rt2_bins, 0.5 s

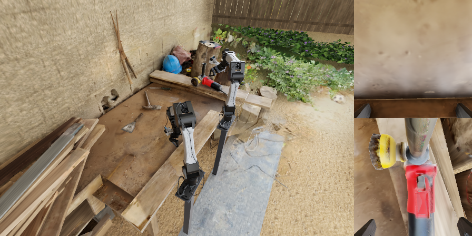R 259 -596 250, 59 -14 -79, -25 -97 -1, 95. L 203 73 27, -29 1 -96, -5 -100 1, 95. Camera -208 813 929, 40 -66 -63, -86 -51 0

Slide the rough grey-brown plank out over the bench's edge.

0 128 128 128 128 128 128 0 141 130 126 131 114 127 0
